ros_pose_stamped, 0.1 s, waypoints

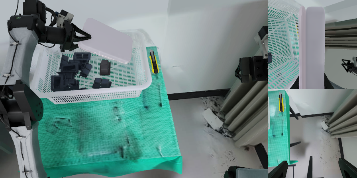R 276 -357 331, 50 -2 -86, -3 -100 0, 92. L 512 162 284, 25 -87 -43, -9 -46 88, 29. Camera -86 29 815, 56 -4 -83, -7 -100 0
right_pose: {position: {x: 0.2763, y: -0.3566, z: 0.3306}, orientation: {x: 0.965, y: -0.014, z: 0.261, w: 0.006}}
right_gripper: {position: 0.0922}
left_pose: {position: {x: 0.5124, y: 0.1617, z: 0.2839}, orientation: {x: 0.844, y: 0.026, z: 0.130, w: 0.520}}
left_gripper: {position: 0.0295}

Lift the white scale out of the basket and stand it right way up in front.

right_pose: {position: {x: 0.2984, y: -0.3281, z: 0.3206}, orientation: {x: 0.970, y: -0.071, z: 0.222, w: -0.061}}
left_pose: {position: {x: 0.5171, y: 0.1714, z: 0.2559}, orientation: {x: 0.844, y: 0.107, z: 0.075, w: 0.521}}
left_gripper: {position: 0.0052}
